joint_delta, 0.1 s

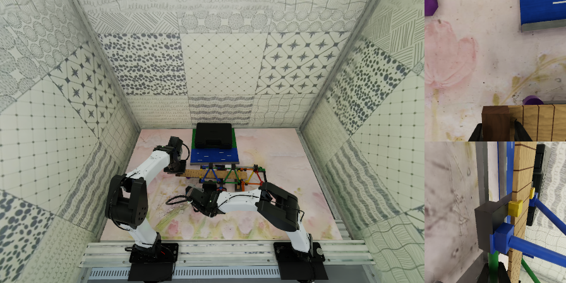R joints 69 120 76 -17 56 -34, 294 67 77, 86 -5 -51, 51 -3 86, 8. L joints -13 97 71 -49 -2 -9, 354 236 96, 23 -2 -97, -6 -100 0, 29. Camera -99 53 877, 64 0 -77, -1 -100 -1

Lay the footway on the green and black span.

R500500500501500500492 L487502499506499482499
